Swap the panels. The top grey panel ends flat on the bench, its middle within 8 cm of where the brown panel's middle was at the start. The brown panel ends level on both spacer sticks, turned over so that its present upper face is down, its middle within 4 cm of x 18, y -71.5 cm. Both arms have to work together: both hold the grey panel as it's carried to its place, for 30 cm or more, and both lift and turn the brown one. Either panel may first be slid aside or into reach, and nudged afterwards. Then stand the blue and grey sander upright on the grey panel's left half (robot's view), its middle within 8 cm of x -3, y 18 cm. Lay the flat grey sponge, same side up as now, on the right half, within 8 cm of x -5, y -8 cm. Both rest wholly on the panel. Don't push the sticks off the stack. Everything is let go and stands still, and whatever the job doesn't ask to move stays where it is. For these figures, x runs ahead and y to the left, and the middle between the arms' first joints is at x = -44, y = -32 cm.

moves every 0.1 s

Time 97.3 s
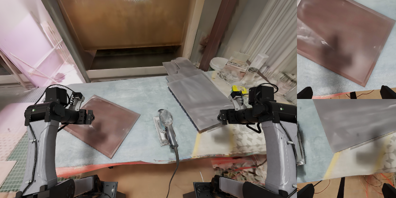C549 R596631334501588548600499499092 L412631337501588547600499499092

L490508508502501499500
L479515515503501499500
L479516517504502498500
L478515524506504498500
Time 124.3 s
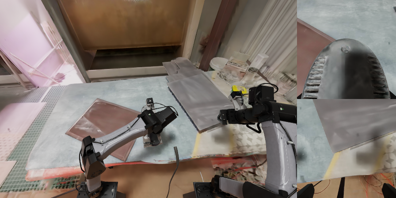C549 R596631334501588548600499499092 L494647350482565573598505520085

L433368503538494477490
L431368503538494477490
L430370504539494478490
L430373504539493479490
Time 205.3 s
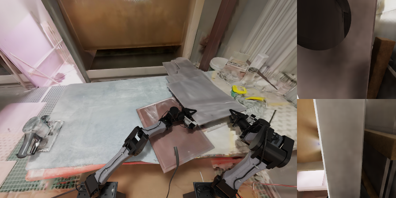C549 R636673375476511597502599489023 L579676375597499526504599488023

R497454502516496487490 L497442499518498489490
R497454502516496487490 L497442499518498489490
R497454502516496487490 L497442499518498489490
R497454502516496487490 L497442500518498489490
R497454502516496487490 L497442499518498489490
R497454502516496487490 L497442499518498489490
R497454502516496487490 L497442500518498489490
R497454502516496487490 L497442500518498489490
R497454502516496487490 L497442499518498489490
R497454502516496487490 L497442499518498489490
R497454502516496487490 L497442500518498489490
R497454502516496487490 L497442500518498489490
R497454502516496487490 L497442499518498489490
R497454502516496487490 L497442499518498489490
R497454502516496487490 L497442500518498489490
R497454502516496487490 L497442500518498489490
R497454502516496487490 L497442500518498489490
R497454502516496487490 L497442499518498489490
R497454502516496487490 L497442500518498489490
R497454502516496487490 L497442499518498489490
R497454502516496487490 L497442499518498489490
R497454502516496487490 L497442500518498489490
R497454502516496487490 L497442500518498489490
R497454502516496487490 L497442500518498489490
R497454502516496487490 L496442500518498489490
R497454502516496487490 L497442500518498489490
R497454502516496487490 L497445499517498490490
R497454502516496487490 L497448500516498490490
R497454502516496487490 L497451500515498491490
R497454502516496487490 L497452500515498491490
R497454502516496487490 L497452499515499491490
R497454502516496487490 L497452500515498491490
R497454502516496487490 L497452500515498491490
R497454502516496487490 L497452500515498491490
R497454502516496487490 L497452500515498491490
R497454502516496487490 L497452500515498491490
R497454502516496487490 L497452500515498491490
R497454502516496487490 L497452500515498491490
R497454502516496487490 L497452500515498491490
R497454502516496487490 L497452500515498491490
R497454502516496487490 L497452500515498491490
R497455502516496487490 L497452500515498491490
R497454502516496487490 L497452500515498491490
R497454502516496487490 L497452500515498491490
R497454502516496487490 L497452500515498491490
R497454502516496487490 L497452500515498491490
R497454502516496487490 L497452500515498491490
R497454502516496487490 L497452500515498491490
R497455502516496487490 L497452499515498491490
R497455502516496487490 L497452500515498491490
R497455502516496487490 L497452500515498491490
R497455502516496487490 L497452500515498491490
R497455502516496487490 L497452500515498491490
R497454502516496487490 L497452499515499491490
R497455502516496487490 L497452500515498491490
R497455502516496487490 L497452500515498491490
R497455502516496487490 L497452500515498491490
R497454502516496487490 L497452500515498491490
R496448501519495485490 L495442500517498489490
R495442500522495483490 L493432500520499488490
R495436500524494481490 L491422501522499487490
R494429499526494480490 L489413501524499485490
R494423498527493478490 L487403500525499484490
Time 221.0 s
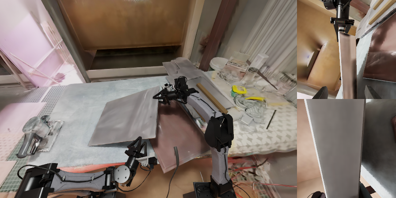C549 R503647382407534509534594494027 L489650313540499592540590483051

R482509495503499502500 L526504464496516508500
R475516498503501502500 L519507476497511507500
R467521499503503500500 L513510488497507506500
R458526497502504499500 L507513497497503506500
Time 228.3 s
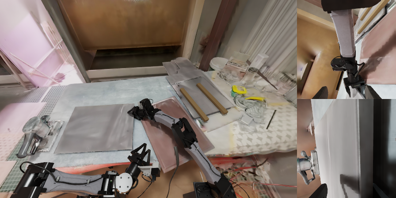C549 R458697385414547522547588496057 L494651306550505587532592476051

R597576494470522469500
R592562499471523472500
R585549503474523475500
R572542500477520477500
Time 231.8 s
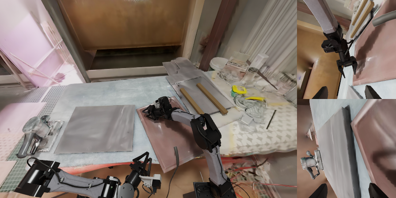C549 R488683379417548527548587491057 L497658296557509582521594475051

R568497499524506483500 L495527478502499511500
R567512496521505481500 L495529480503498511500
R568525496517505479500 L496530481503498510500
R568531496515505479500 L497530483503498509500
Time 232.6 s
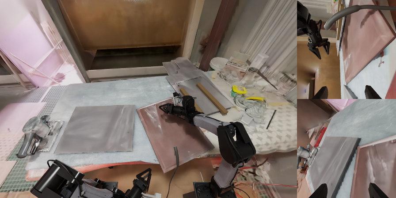C549 R519664378417532547553572545057 L497680284559520579495598479051

R565534494513502480500 L505512497503498500500
R564535494512502481500 L508507497502498498500
R563535494511502481500 L511505496502498497500
R562536493510502481500 L514504496502499497500
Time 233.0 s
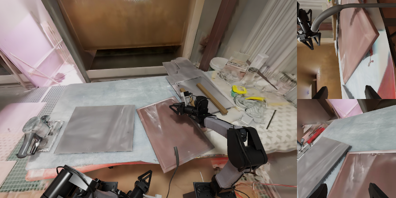C549 R536659378418525552557550565057 L498687283558521579490598481051

R560536492509502482500 L517503495502499497500
R558537492508502482500 L520502495502499496500
R556538492507502483500 L521502496501499496500
R553540492506503483500 L521502497501499497500
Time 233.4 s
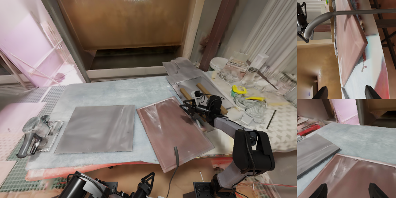C549 R552654378419518555558523578057 L502692281558521579488598483051

R551541492505504484500 L522503496501500497500
R548541492505504485500 L522504497501500498500
R546541493504504486500 L522506499
R545541494504505486500 L522505500501499498500
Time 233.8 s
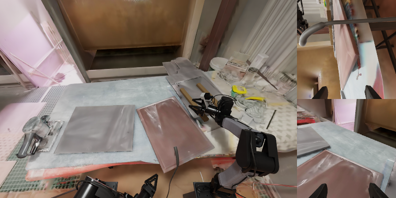C549 R566652377419514557557493582057 L506696280558521578486598484051

R543540496503506487500 L523505500502499498500
R542540499503507487500 L522505500
R542540501503507488500 L522506501502500499500
R541540504503507489500 L517501501
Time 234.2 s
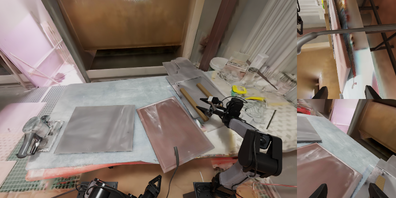C549 R577649376420509559553465577057 L511700280558521578484598485051

R542541507503508489500 L512497501
R541544508502509490500 L509494501500499497500
R541545508501509491500 L508495501500499497500
R540544509501510492500 L507495501
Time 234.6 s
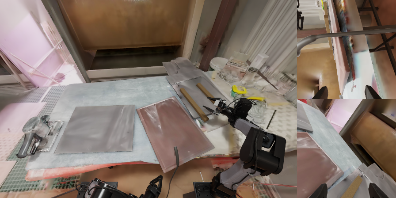C549 R587648376421505561546439565057 L512701280559521578484598485051

R540543511501510492500 L507495502501498497500
R539543511501511492500 L507495502501498498500
R539543512501511493500 L506495502
R538544513501512494500 L506495502
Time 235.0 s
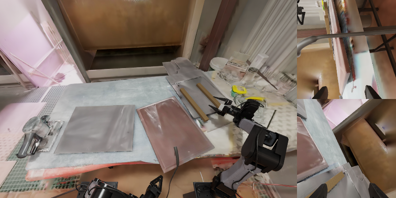C549 R596647376422502562535419547057 L512700279559521578485598485051

R538544514501512495500 L505495502
R530544513494512499500 L505496502
R522542513488512503500 L505495502
R516541512482512507500 L505495502
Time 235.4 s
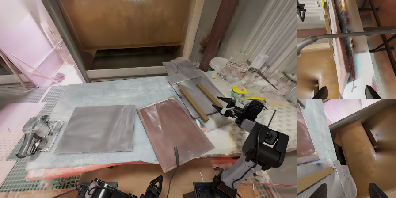C549 R601647376422500562526409532057 L512700279559521578485598485051

R515543513479513509500 L505495502
R515544513477513510500 L505495502
R515544513477513510500 L505495502
R515545513476513511500 L504496503
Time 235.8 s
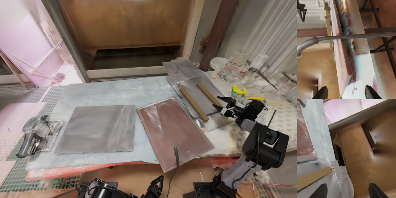C549 R601646376421499562524407529057 L513700279559521578486598484051

R515546513475513512500 L501498503
R515546513475514512500 L499499503
R515546513475514512500
R515546513474514512500
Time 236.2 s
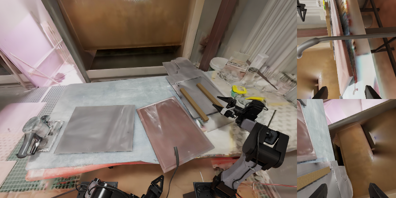C549 R601646376421499561523407529057 L514700280559520578486598485051

R515547513474514513500
R515547513474514513500
R515547513474514513500
R515548513473514513500
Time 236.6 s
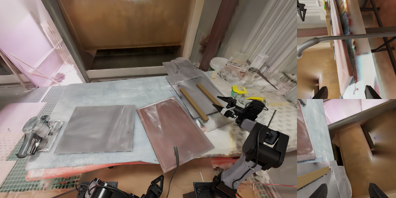C549 R601646376421499561522406527057 L514700280559520578486598485051

R515548513473514513500
R515548513473514513500
R515548513472514513500
R515548513472514513500
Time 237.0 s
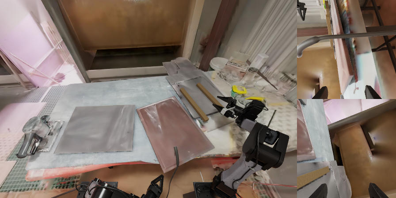C549 R601646376421499561522406527057 L513699280558520579486598486051

R515548513473514513500
R515547513473514513500
R515547513473514513500
R515547513472514514500
R515547513472514514500
R515547513472514514500
R515547513472514514500
R515547513472514514500
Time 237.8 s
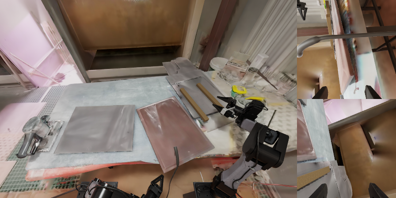C549 R601647376421499561523407529057 L513699280558520579487598486051

R515546513473514513500
R513541511475513512500
R511533508479511510500
R508528507481510509500
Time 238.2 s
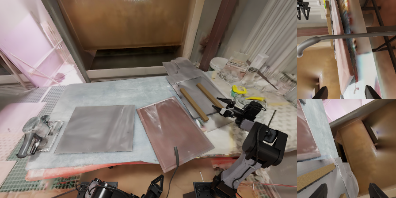C549 R603651378423500564528410534057 L513699280558520579487598486051

R508527506482510508500
R508527506482510508500
R508527506482510508500
R508527506482509508500
R507527506482509508500
R507527506483509508500
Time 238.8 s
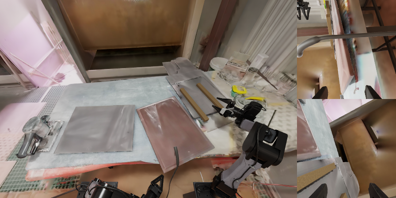C549 R603651378423500564528411535057 L513699280558520579487598486051

R507526506483509507500
R507527506483509508500
R507526506483509507500
R507526506483509507500
R507526506483509507500
R507525506484509507500
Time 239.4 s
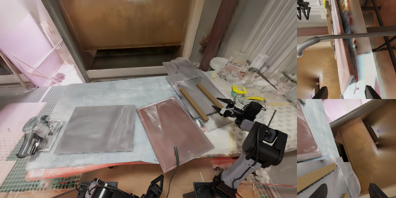C549 R603652378423501564529411536057 L513699280558520579487598486051

R507525506484509506500
R508525506484509506500
R507525506484509507500
R508524506485509506500
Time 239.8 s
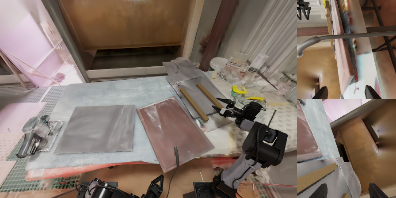C549 R603652378423501564529412536057 L513699280558520579487598486051

R508524506485509506500
R508524506485509506500
R507524506485509506500
R507524506485509506500
R506523505485508506500
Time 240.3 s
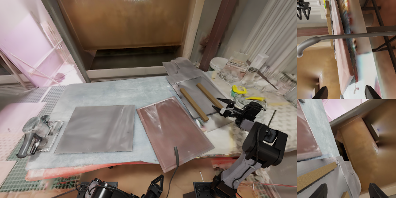C549 R603652378424501565530412536057 L513699280558520579487598486051

R506523505485508506500
R506522504486508506500
R505521504486507506500
R505521504487507506500
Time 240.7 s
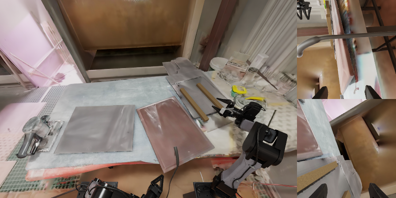C549 R603653378425501566531412537057 L513699280558520579487598486051

R505520504487507506500
R505520504487507506500
R506519504487507505500
R506519504488507505500
R505519504488507505500
R505519505488507505500
R505519505488507505500
R505519504488507505500
R505519504488507505500
R505519504488507505500
R505518504488507505500
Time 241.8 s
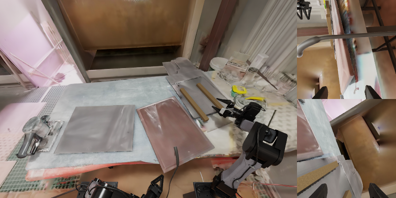C549 R604653378425502566531413538057 L513699280558520579487598486051

R505518505488506505500
R504517504488506505500
R504516503489505505500
R504515503489505505500
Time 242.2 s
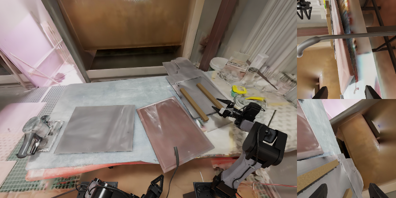C549 R604654378426502567532413538057 L513699280558520579487598486051

R503515503489504505500
R503515503489504505500
R504515503489505505500
R504514503490505505500
R504514503490504504500
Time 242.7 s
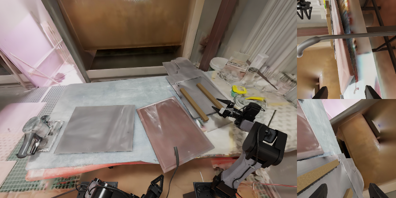C549 R604654378426502567533414539057 L513699280558520579487598486051

R503514503490504504500
R503514503490504504500 L503502510501498499500
R504513503491504504500 L506505520502495498500
R504513503491504504500 L509505527503493498500
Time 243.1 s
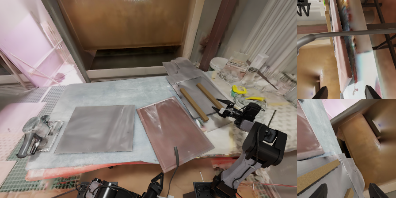C549 R604655378426503567533414539057 L514701284554519582487598486051

R503512503491504504500 L513501528503494497500
R503512503491504504500 L517497525503495495500
R504512503491504504500 L520496524504496495500
R504512503491504504500 L515496514503499497460
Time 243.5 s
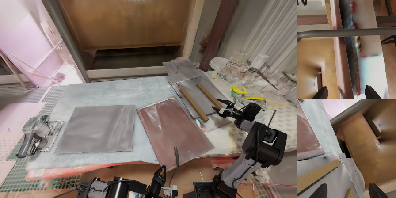C549 R604655378426503567533414540057 L518703294547514587490599489042

R504512503491504504500 L510495505502501498460
R503512503491504504500 L506494498500503498468
R503512503491504504500 L505499497499503500482
R503511502491504504500 L505500497499503500483
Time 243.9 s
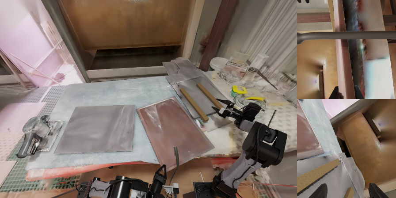C549 R604655379427503568533414540057 L519702295546512588492599490018

R503511502491504504500 L505500496499503500483
R502511501491503504500 L505485497498503496490
R502510501492503504500 L505470498497503492490
R502510501492503504500 L505460499496503489490
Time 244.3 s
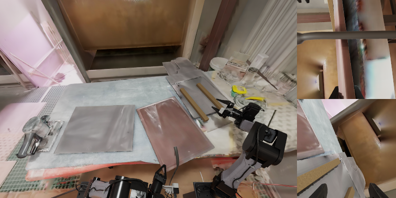C549 R604655379427503568534415540057 L518701295546513588491599490018

R502510501492503504500 L503448500495503485490
R502510501492503504500 L504438501494502481490
R502510501492503504500 L500432503493502478490
R502510501492503504500 L496428506492502475490
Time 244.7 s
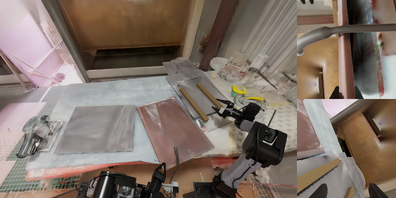C549 R604655379427503568534415540057 L517691296548515586491599488017

R502510501492503504500 L495437505493502476490
R501509501493502504500 L490440507493502476490
R501508500494502503500 L487439509493502476490
R500506499495501502500 L488442508494502477490
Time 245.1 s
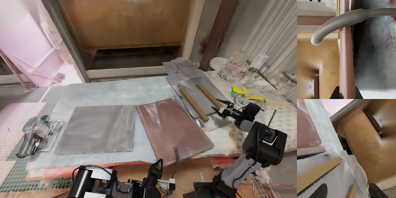C549 R605657379428504570536417543057 L513682298552518584494598482017

R500505499496501502500 L487438510494502475490
R499503499 L485436512494502475490
L482433514494503474490
L481432515495503474490
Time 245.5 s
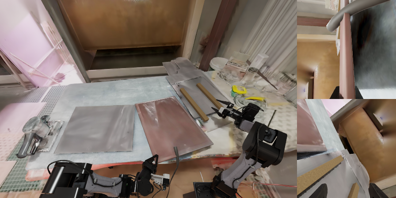C549 R605658379429505570538418544057 L506675302556522580497597476017

L482434515496503474490
L483435514497503475490
L483434515498503475490
L482433516499503476490
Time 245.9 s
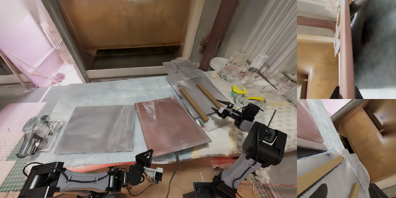C549 R605658379429505570538419544057 L499668307560524576500595470016

L481433517500504476490
L480433517501504477490
L481434516503504479490
L482435515504504480490
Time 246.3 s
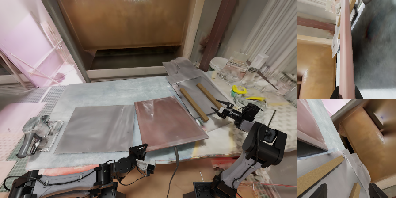C549 R605658379429505570538419545057 L492662312564526572502593464016

L484435514506504481490
L485435514507504481490
L486435514508504482490
L487434513508504483490
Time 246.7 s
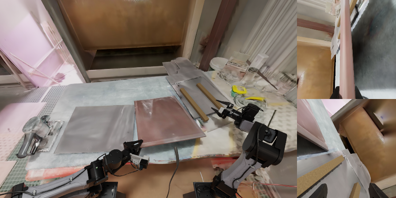C549 R605658379429505570538419545057 L486659316567527569502592461016

L488433513509505484490
L488432513510505484490
R485503501502495499500 L488434512510505485490
R471508503503491499500 L489435511511505486490
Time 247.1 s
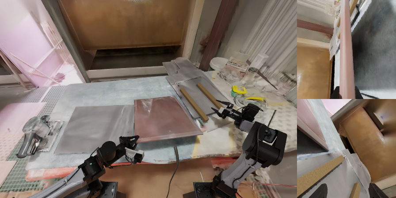C549 R604659379429506570538419545057 L481656321570529565502591458016

R460512504504487498500 L490436510512505487490
R466511504504489498500 L494439506513504488490
R466513504505488498500 L491439509513506489490
R465514503506488498500 L487439512513507490490
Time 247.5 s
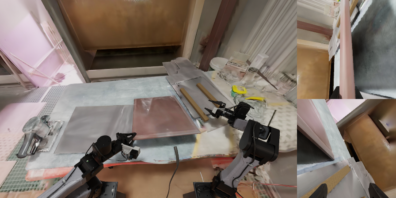C549 R594661381422506563533419549057 L477654324572530563501590456016

R457516504507485498500 L484438516512508491490
R465512502506487498500 L491441510513507491490
R465511502507487498500 L489443512513508493490
R465510503508486498500 L484446516512510494490
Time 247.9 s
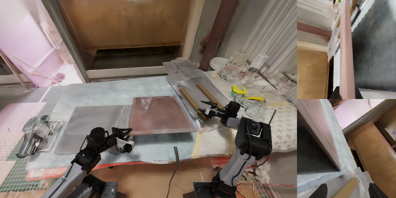C549 R583666382416506554528419551057 L471652330575531559500589454016

R461512504508485498500 L480446521511511495490
R466508504508487499500 L487449514512510495490
R471503504509488499500 L497453505513508495490
R477501504510490499500 L504456498513506495490
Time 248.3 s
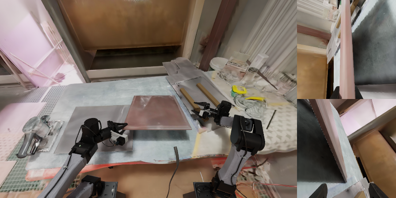C549 R573670383411505546522417552057 L465649336578532555498588452016

R479501505509490499500 L505457497513505495490
R479501504508490499500 L505456497513505495490
R481500504507491500500 L505456497513505495490
R484501503506492500500 L506456497513505495490
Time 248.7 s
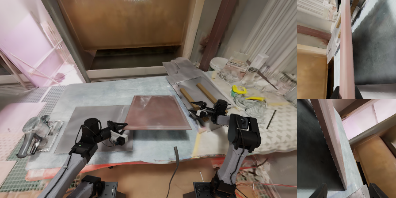C549 R568671384409505541518416550057 L465649336578532555498588452016

R486502502505493500500 L506456497513505495490
R486501502505493500500 L506456497513505495490
R487500502506493500500 L506456497513505495490
R487502502506493500500 L506456497513505495490
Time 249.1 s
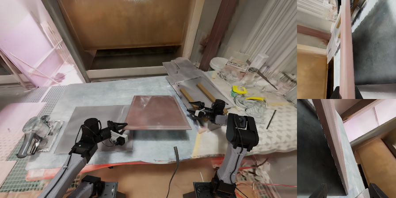C549 R565672384408504538517416551057 L465649336578532555498588452016

R489501502506494500500 L506456497513505495490
R492500502506495500500 L506458497513505495490
R494498502506495500500 L506460497513505495490
R495498502505495500500 L506464497514505495490
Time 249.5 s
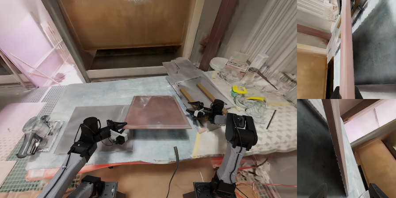C549 R564672384407504537516415550057 L465648336577532555499587451016

R495498502505495500500 L506465497514505496490
R495499501504496500500 L506465497514505496490
R494501500503496500500 L506465497514505496490
R494501500503496500500 L506465497514505496490
R495501500503496500500 L506465497514505496490
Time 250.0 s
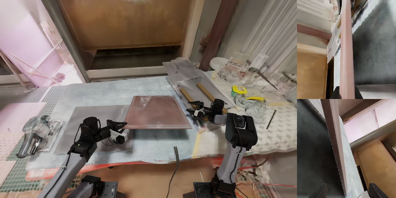C549 R564671385407504537516414549057 L465647336578531555499587451016

R495501500503496500500 L506467497514505496490
R494501500503496500500 L506470496513505497490
R494501500503496500500 L506473497512505497490
R494501500503496501500 L506474497513505498490
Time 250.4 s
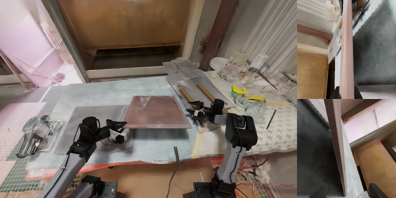C549 R564671385407504537516414549057 L465646336578530555500588452016

R495501500503496501500 L506474497513505498490
R495501500503496500500 L506474497513505498490
R494503500502496500500 L506474497513505498490
R494503500502496500500 L506474497513505498490
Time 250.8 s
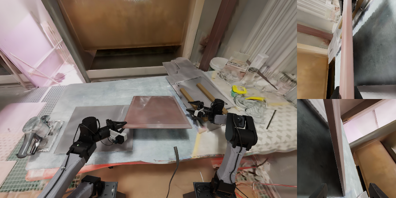C549 R564671385407504537516414548057 L465645335578530555500588452016

R494502500502496500500 L506475498513505498490
R494502500502496500500 L505477499512504498490
R494502500502496501500 L505479501511503498490
R495501500502496501500 L504481502511503499490
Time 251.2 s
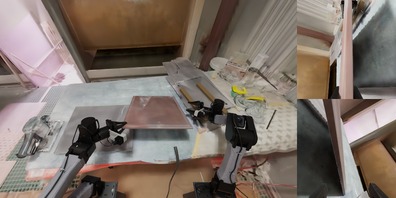C549 R564671385407504537516414549057 L465644334579528554500588453016

R495501500502496500500 L504481503510502499490
R494502500502496500500 L503481504510502499490
R494502500502496500500 L503482503510502499490
R495501500503496500500 L503482504510502499490
